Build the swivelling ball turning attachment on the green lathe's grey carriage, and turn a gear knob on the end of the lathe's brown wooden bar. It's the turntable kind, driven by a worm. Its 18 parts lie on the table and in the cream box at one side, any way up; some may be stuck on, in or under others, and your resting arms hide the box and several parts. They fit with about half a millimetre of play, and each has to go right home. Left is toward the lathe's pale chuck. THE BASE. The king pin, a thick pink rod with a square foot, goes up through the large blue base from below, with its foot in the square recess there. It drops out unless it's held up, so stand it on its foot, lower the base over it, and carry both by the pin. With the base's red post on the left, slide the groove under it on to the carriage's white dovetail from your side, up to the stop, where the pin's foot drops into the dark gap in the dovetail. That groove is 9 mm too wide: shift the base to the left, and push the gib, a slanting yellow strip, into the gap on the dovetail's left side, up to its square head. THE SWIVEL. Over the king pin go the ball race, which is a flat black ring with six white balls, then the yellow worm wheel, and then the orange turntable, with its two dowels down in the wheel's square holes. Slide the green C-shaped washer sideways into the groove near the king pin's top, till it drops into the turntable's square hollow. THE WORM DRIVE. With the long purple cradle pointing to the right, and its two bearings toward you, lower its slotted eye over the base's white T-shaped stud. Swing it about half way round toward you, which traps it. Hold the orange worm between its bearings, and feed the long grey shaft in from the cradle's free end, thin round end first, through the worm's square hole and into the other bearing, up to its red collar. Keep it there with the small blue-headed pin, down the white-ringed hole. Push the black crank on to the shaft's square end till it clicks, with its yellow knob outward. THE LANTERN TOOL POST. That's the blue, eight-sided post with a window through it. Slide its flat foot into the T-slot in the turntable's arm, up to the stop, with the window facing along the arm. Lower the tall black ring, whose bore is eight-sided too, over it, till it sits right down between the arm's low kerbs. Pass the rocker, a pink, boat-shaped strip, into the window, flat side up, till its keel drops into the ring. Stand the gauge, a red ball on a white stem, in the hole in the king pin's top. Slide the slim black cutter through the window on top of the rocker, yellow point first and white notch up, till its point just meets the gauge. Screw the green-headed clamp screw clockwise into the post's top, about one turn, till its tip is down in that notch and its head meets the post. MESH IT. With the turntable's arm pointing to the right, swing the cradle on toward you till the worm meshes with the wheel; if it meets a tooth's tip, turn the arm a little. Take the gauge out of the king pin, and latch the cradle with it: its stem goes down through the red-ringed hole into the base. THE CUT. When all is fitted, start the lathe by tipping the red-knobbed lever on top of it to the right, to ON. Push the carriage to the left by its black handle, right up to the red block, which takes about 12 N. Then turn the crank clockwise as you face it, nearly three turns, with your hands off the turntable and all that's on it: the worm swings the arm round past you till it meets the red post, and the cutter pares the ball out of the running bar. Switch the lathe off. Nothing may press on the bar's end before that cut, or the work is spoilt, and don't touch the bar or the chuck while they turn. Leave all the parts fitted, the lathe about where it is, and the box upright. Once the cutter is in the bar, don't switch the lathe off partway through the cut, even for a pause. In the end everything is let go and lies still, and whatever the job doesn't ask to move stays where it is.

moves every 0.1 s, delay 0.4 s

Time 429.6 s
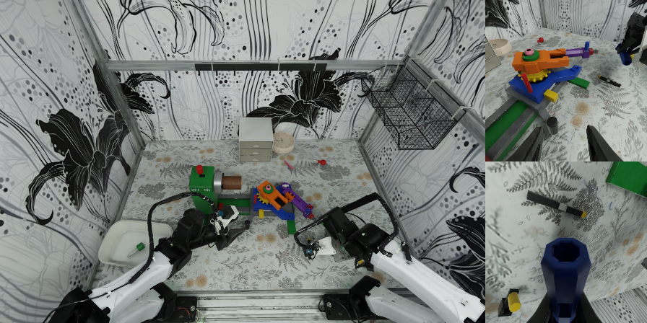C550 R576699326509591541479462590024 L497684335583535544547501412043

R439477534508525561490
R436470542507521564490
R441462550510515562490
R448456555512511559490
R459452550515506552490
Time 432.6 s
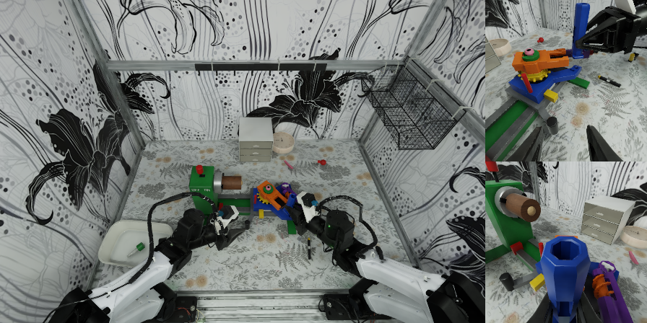C550 R540682352439523576577497564024 L497684335583535544547501412043

hold
R499503502
R498504503499501500490
R496504505
R496501505500502502490
R496497504501502503490
R498493503502502503490
R498492502502501502490
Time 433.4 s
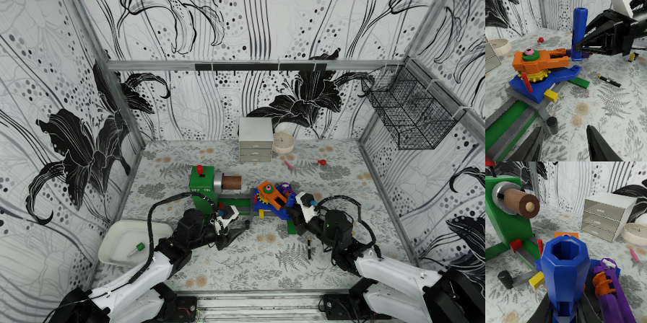C550 R539684352439525575577497564024 L497684335583535544547501412043

R497494501
R497495500
R497495500
R498495501
R499496501
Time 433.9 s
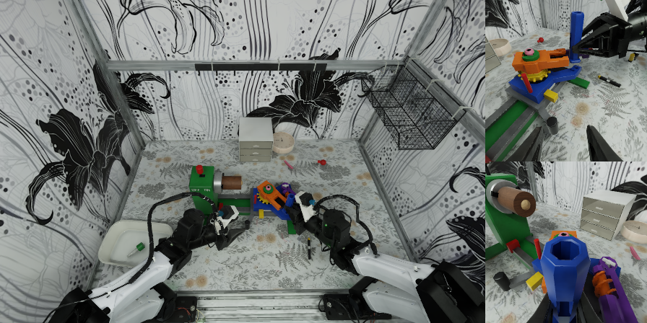C550 R539685354440525576578498562024 L497684335583535544547501412043

R499496501
R499496501
R499496501
R499496501
R499497500
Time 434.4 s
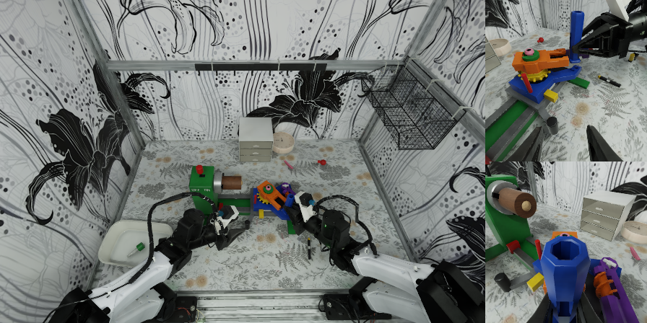C550 R539685354440525576578499562024 L497684335583535544547501412043

R500499500
hold
hold
R499500501
R498500503
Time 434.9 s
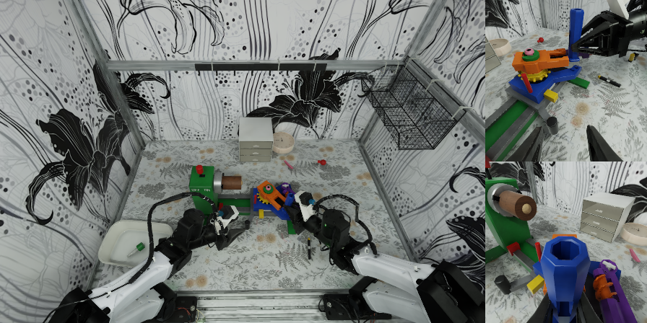C550 R539684354440524576578498562024 L497684335583535544547501412043

R497500504
R496501505
R497502504
R497501503
R499500501
R499500501
hold
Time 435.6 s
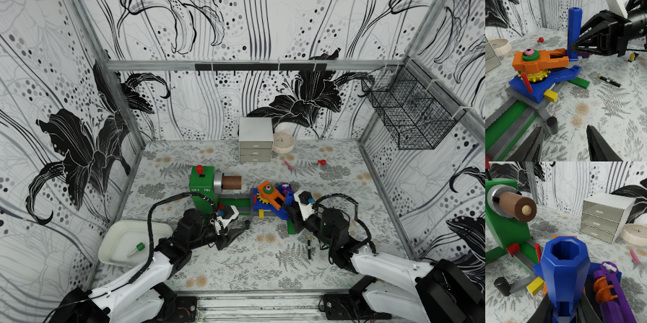C550 R538684355440524576578498562024 L497684335583535544547501412043

hold
hold
hold
hold
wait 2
R498500502
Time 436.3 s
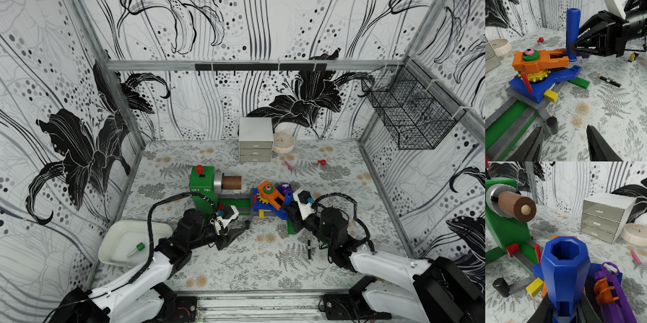C550 R538684355440524576578498562024 L497684335583535544547501412043

R497500503501500500490
R497500504
R498500504
R498500504
R497500504501500501490
R496500505
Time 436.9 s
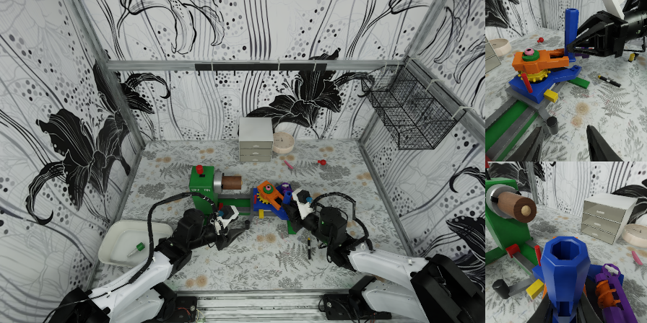C550 R537684356440524576578498562024 L497684335583535544547501412043

R495500506
R500500500
R500500500
hold
hold
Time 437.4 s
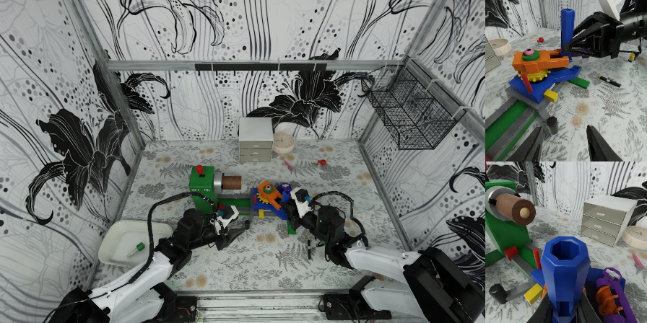C550 R536684357440523576578498562024 L497684335583535544547501412043

R500500499502500502490
R500500500505500504490
R501500499502500502490
R502500498499500499490
R503501497494500496490
R502501497492500494490
R501502498496500497490
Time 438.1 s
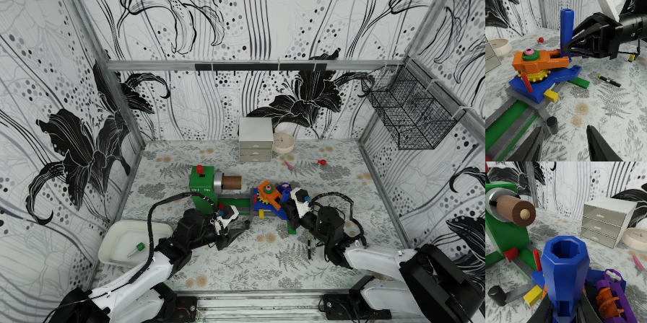C550 R535684358439520577578498562024 L497684335583535544547501412043

R500503500501500500490
R499502502505500504490
R498502502507500506490
R499501501503500503490
R500500500499500499490
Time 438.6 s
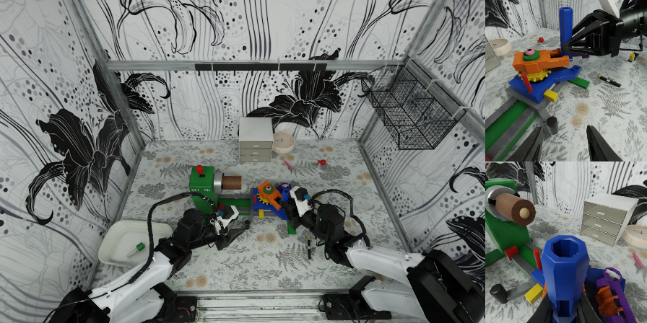C550 R535683358440524576578498562024 L497684335583535544547501412043

R500501500494500496490
R500501500492500494490
R500502499496500497490
R500503500501500500490
R500503500
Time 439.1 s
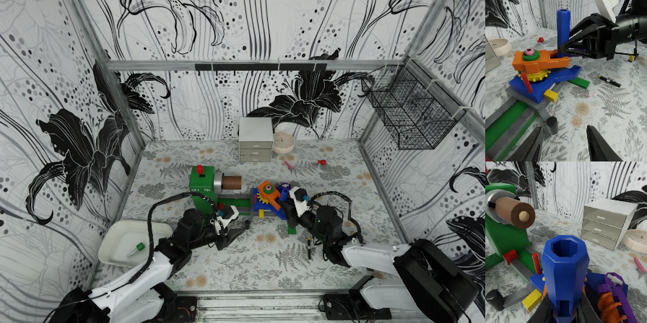C550 R534684359439520577578498562024 L497684335583535544547501412043

R500503501
R501502499
R501502499
R500502500
R500502500
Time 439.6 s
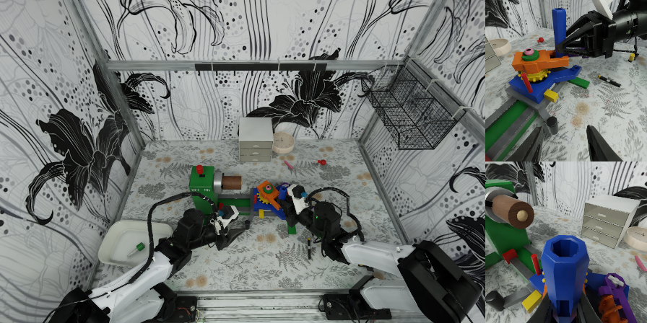C550 R534684360440523576578498562024 L497684335583535544547501412043

R500500500
R500500500
hold
hold
hold
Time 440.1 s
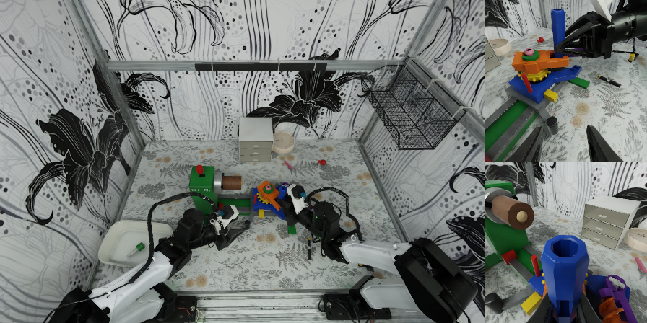C550 R533684360439523576578498562024 L497684335583535544547501412043

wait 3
R500500500502500502490
R499500501505500504490
R499500501502500502490
R500499500498500499490
R501500499494500496490
R501501499491500494490
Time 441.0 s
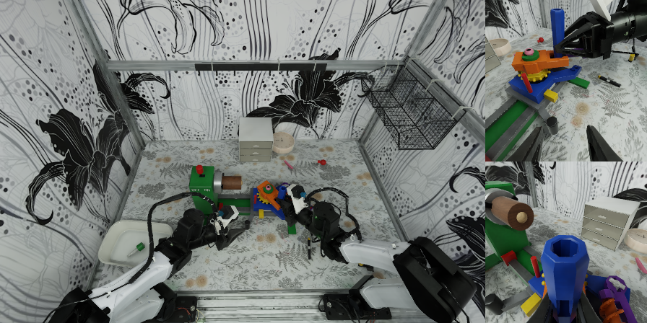C550 R533684361439521577578498562024 L497684335583535544547501412043

R500501500495500497490
R499502501500500500490
R498503502504500503490
R498502503507500505490
R499500501503500502490
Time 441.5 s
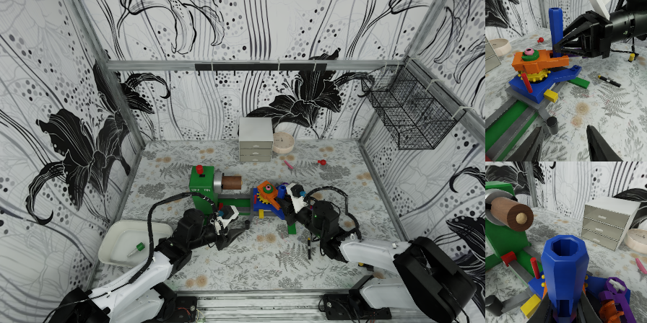C550 R533683361440523576578498562024 L497684335583535544547501412043

R500500500498500499490
R500500501493500495490
R500501501491500493490
R500502500495500496490
R500503500500500500490
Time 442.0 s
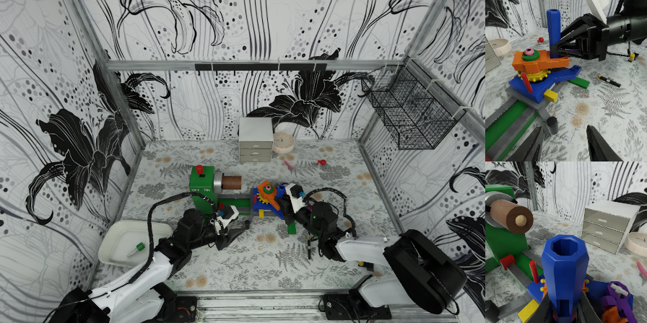C550 R532684362439519577578498562024 L497684335583535544547501412043

R500502500
R500502500
hold
R501502499
R501502499
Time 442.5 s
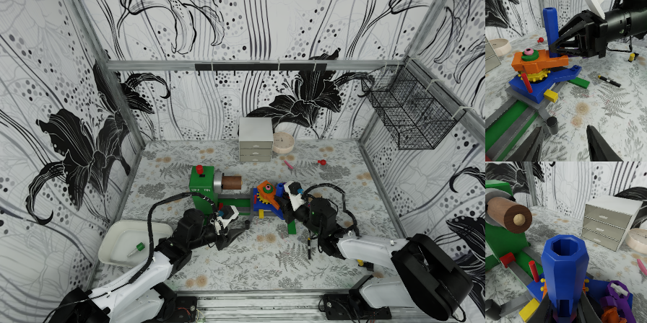C550 R531683363440524576578498562024 L497684335583535544547501412043

R501502498
R500500500
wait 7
R500500500500500500514
R500500500500500500511
R500500500500500500508
R501504499
R501506499
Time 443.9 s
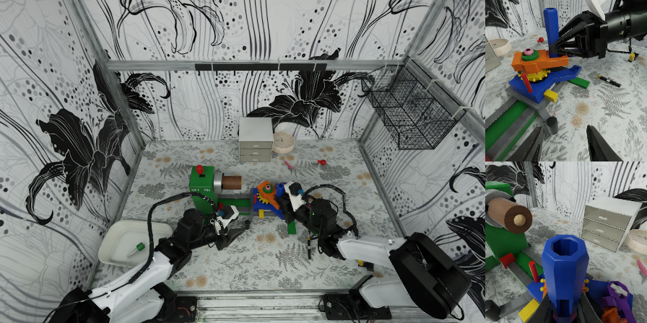C550 R531683363440523576578498562025 L497684335583535544547501412043

R501506499
R505504494
R508503489
R511502486
R510503488
R509507489497500498500
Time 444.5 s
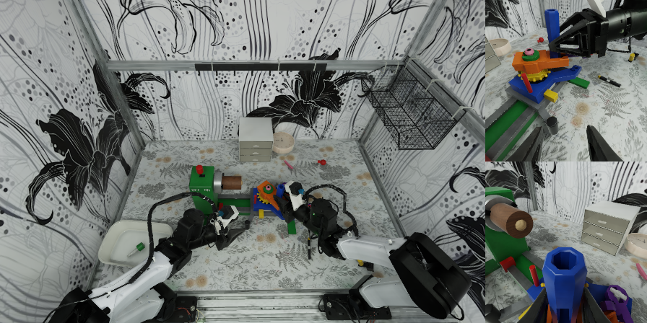C550 R531682363439520577578498562034 L497684335583535544547501412043

R508509490496500498500
R509509489497500498500
R510508489497500498500
R510508489497500498500
R509508490497500498500
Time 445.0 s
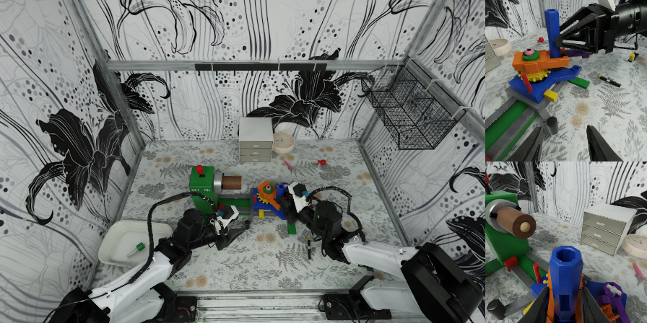C550 R533680360439519577578498562034 L497684335583535544547501412043

R507509493497500498500
R505511495497500498500
R504511496497500498500
R504511496497500498500
R504510497497500498500
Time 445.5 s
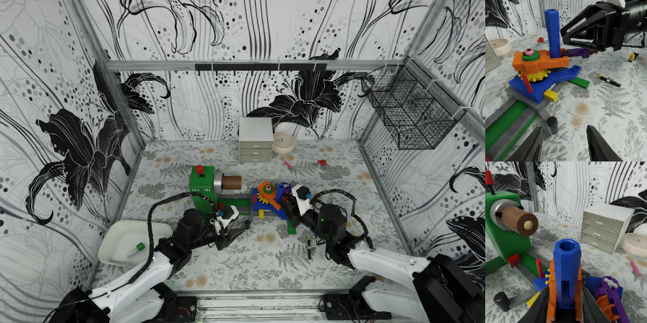C550 R535679357439519577578498562034 L497684335583535544547501412043

R503508497
R502503498
hold
hold
hold
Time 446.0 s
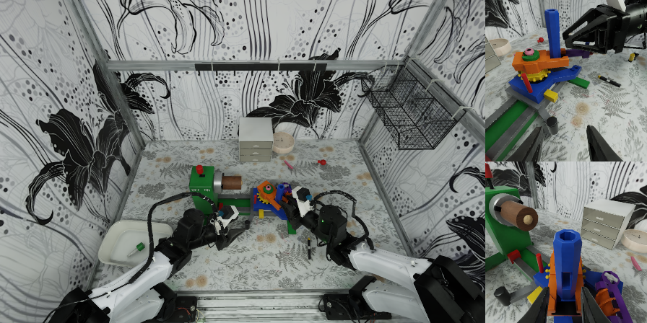C550 R536681356440522577578498562034 L497684335583535544547501412043

hold
R509495502500497499500 L499494493494496500500
R519490503500495497500 L499490487488492500500
R531480499500491496500 L491482477481484500500
R533473492499487496500 L482477474476477501500
R532466478499483497500 L458488478470467503500
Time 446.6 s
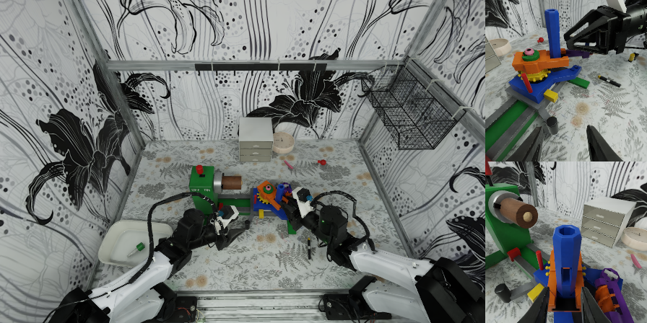C550 R537681356440523576578498562034 L497684335583535544547500412043

R529467466498479498500 L438505485464459507500
R521473455497478500500 L419526495460452510516
R514477450497478502500 L411535498458449512516
R504481450497480503500 L409539497458448510509
R500481454498482504500 L413536490460450507500
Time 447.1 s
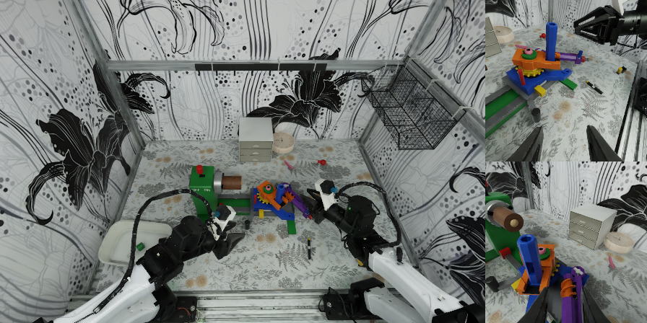C550 R554670357438522576577495564034 L494673325577540550560482422043

R494487467498486504500 L423532482461452502500
R492493479497489503500 L432529477462454498500
R492498489497492502500 L446524472463456492500
R495497494498495501500 L456519470465457487500
R496495497499497501500 L467514471468457483500
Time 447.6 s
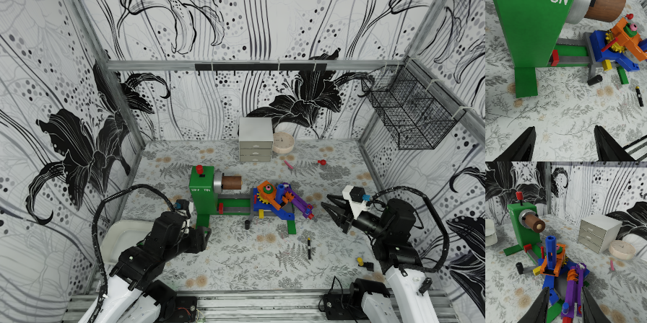C550 R564660343428518566567493574034 L463680327535571561593464488059

R497494498 L473510474470457480500
R498495499 L478508480473456478500
R499497500 L480507485475455477500
L480513496476455478500
L479517506476455478500
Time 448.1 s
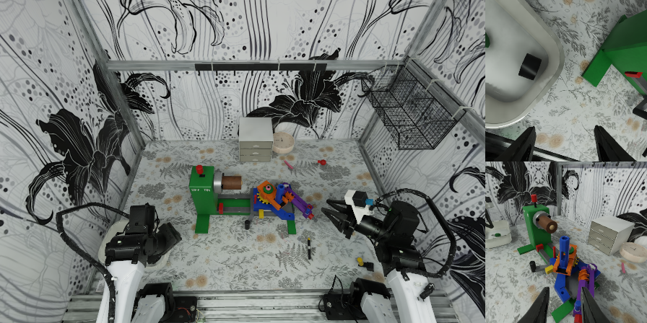C550 R562659339423518561561496579034 L440688322511591540572465560059

L479526517478460482500
L479531526481463487500
L483530525486470492500
L485526522489475495500
L490514513494483497500
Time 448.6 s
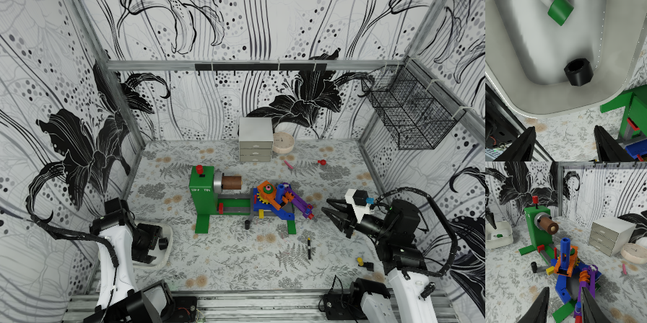C550 R562658339422518560561497579034 L427695322520597516516481597059

L495505506496489498500
L499498501498493499500
L502497498497496498500
L503497496497497498500
L503497495497498497500
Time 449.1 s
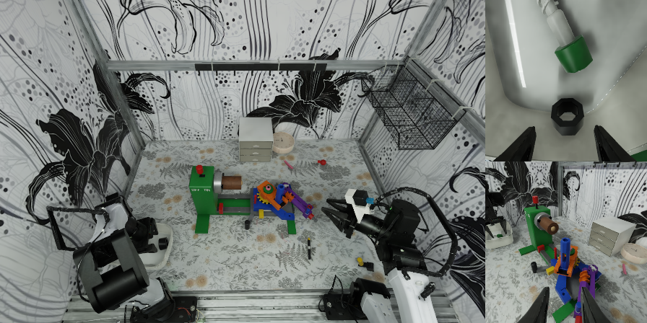C550 R562658339422518560561497579034 L421707330526596506485498599059

L504498494497498497500
L504499494497499498500
L503500495497500498500
L502500496
L501500498
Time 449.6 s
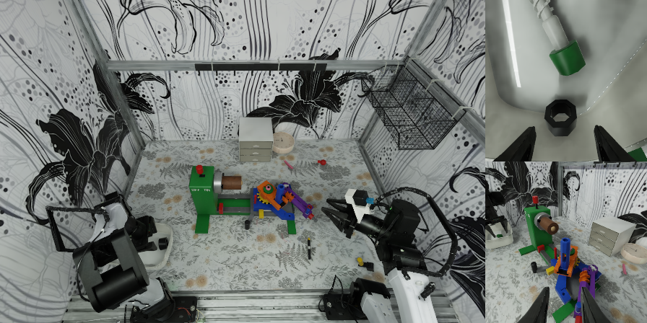C550 R562658339422518560561497579034 L420707332525597508480496598059

hold
hold
hold
hold
L504507502500500501500
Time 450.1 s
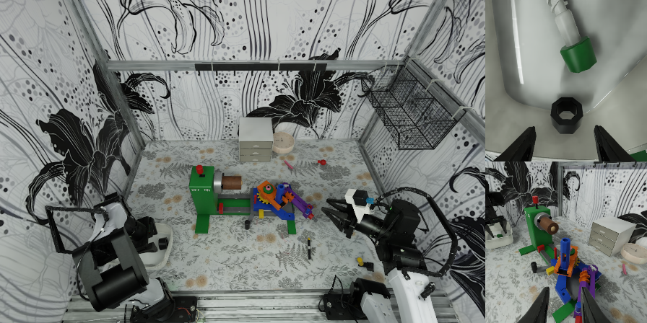C550 R562658339422518560561497579034 L421707331527596506479500598059

L507513503500501502500
L509518504
L509520502500501503500
L506517502
L503514502501499503500
L501513501
L501514500
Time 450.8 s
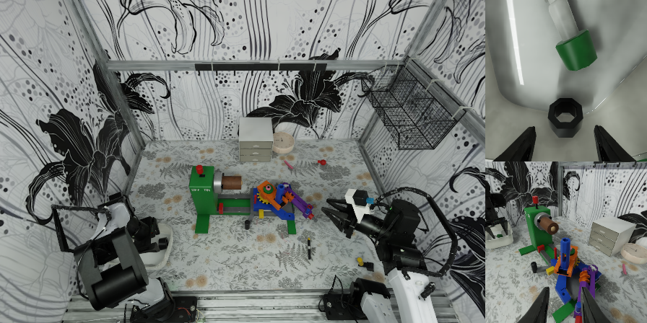C550 R562658339422518560561497579034 L423709331526596505481500598059

L502515499
L503515499
L502512499
L501509499
L500506499
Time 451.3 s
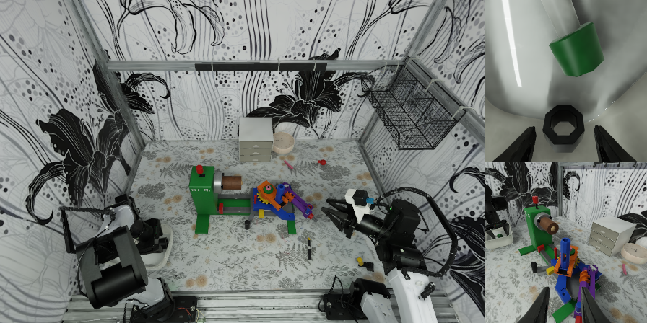C550 R562658339422518560561497579034 L424713332525596507480499598059

L501506498
L501506497
L501505497
L500503498
hold
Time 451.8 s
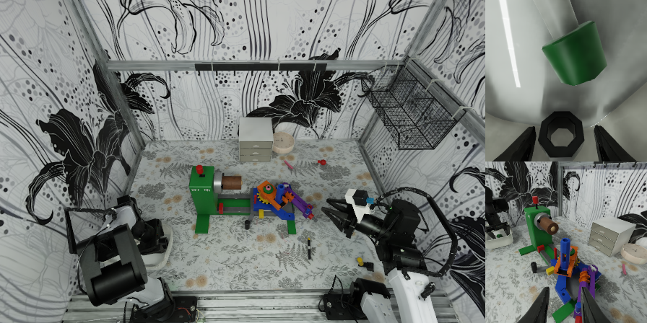C550 R562658339422518560561497579034 L424715332525597507480498598059

hold
hold
hold
hold
L500500500500500500467
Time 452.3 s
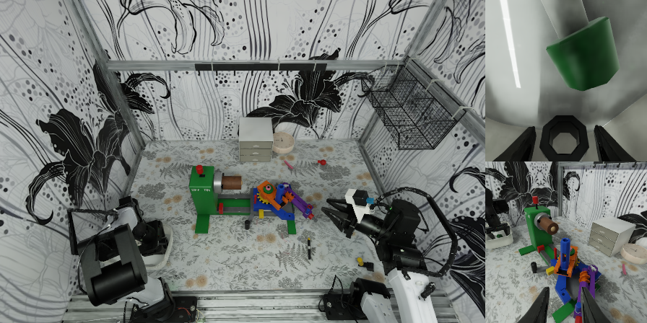C550 R562658339422518560561497579034 L425716332524597506480498598059

L500499500500500500467
L500499500500500500482
L500499500500500500487
L500499500500500500487
L500499500500500500487
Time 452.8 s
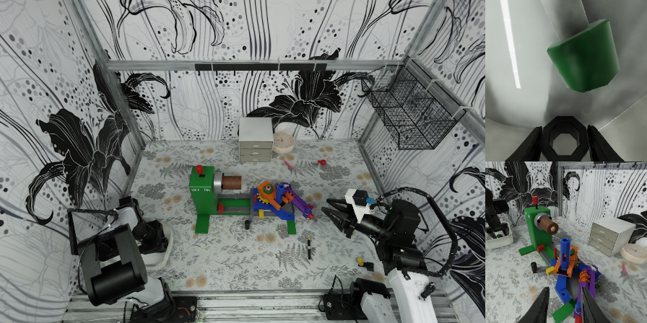C550 R562658339422518560561497579034 L425716332524597506480499598042

L500494500
L500489500
L500475500
L499460502
L499464504
L500477500
L502491495
L502495496
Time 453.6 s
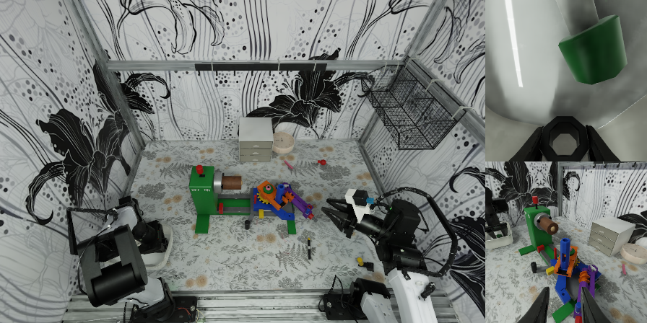C550 R562658339422518560561497579034 L425715331525597504480501598040

L500496499
L500496500
L499496502
L499496502
L498496503
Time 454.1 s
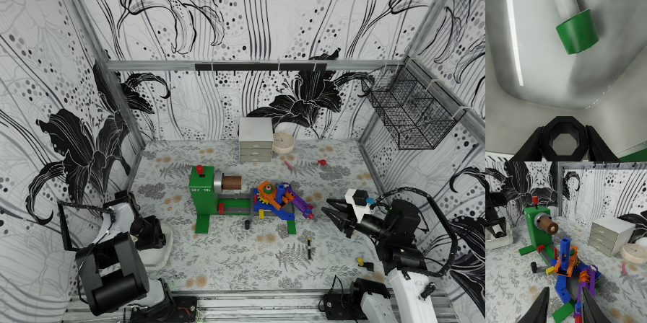C550 R562658339422518560561497579034 L425707332524597506480499598040

L499498502
hold
hold
hold
L501482503510502504490
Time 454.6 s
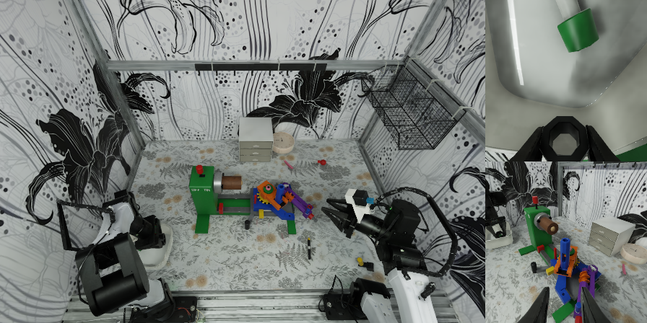C550 R562658339422518560561497579034 L425706332524597506480499598040

L503464507520503509490
L508440505534506515490
L514429500542508518490
L520427495544512519490
L523432493542516519490
L525436501538524521490
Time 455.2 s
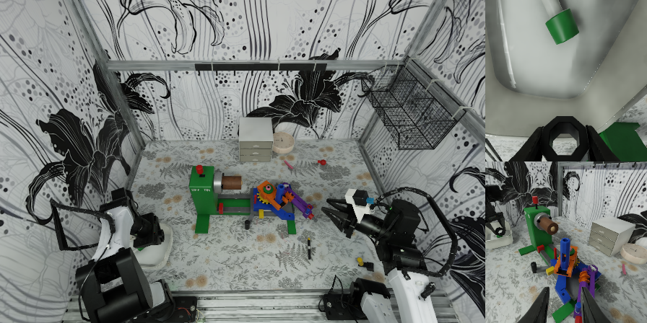C550 R562658339422518560561497579034 L425698333518596520482483597040

L526435509536529524490
L529427524535534528490
L533418534536537531490
L539417545535538532490
L543422552534538533490
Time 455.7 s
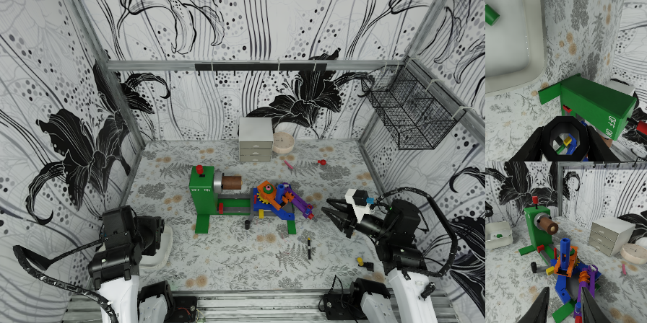C550 R562658339422518560561497579034 L435668329505572570512430571040

L550433558531536532490
L556439559531534531490
L565445557531533528490
L570449554532531526490
L575455548532529523490
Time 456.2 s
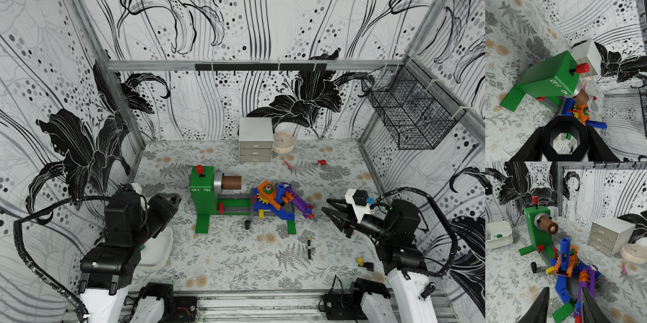C550 R562658339422518560561497579034 L452643337526550583563426524040

L579460543532528520490
L582466535533526517490
L585469530533525515490
L588477523532524512490
L589483519531523510490
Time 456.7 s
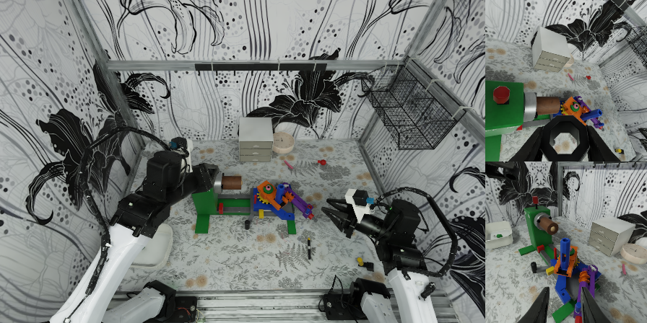C550 R562658339422518560561497579034 L479633355548544576584452475040

L586494513530521508490
L584502508529520506490
L565516507525515502490
L548527507520511498490
L524533508514505496490
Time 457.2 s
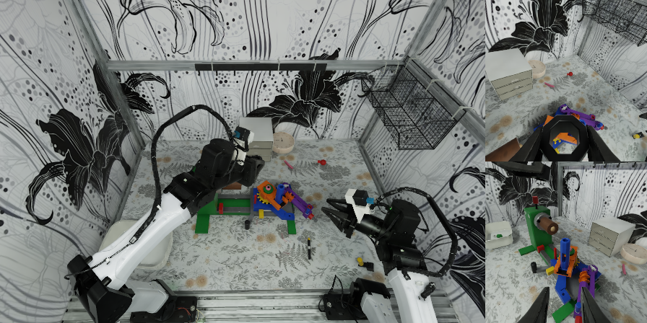C550 R562658339422518560561497579034 L513634361565539565575481437040

L513532508511503494490
L507519507509501492490
L507509506509501492490
L507502506508501492490
L507502505508501493490
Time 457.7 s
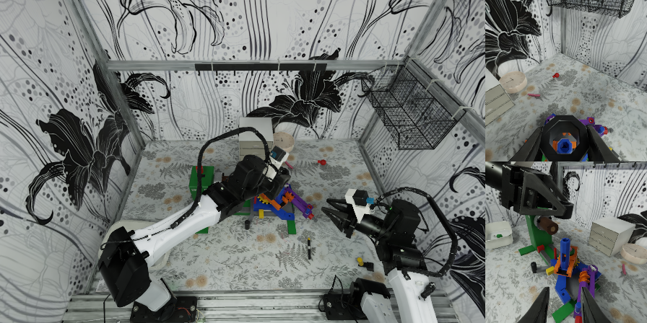C550 R562658339422518560561497579034 L531650361573536559563499422040

L506506505506501494490
L506510504505501495490
L506506504505501495490
L506502504505501495490
L506497504505501495490
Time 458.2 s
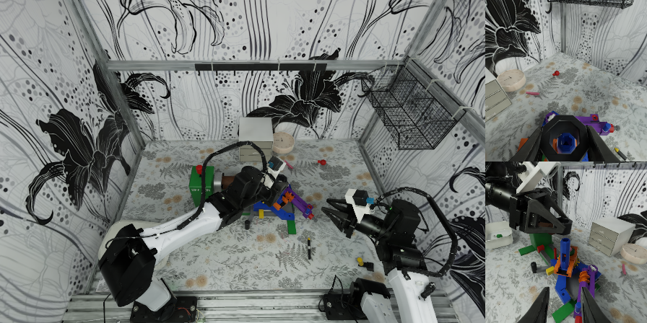C550 R562658339422518560561497579034 L531658361574532559563499422040

L506496504505501495490
L506497504504501496490
L506499504504501496490
L505499503504501497490
L504496502503501497490
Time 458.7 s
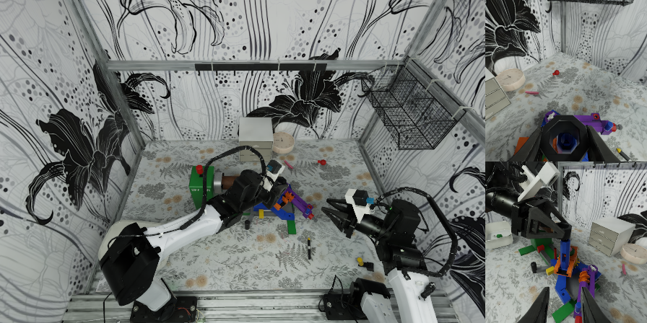C550 R562658339422518560561497579034 L531661361574531560563499422040

L503492501503501497490
L502491501503500497490
L501494501
L500497500
L500500500
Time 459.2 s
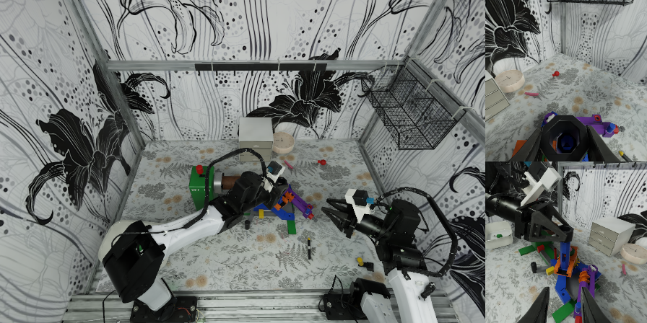C550 R562658339422518560561497579034 L532662362575529560563500422040

hold
hold
hold
hold
hold
